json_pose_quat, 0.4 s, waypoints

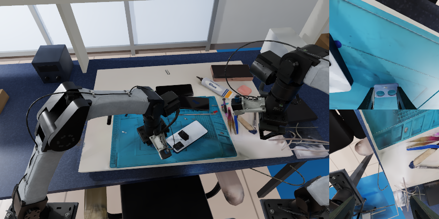R 209 -292 185, -2 -1 -100, 97 -26 -1, 82. L 255 54 18, 2 -1 -100, -46 89 -2, 33. Camera -157 19 710, 64 -1 -77, -1 -100 0
{"right": {"position": [0.209, -0.292, 0.185], "rotation": [0.000, -0.794, -0.608, 0.010], "gripper": 0.082}, "left": {"position": [0.255, 0.054, 0.018], "rotation": [0.009, -0.238, 0.971, -0.006], "gripper": 0.033}}

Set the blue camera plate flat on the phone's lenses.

{"left": {"position": [0.259, 0.047, 0.060], "rotation": [0.025, -0.254, 0.966, -0.050], "gripper": 0.026}}
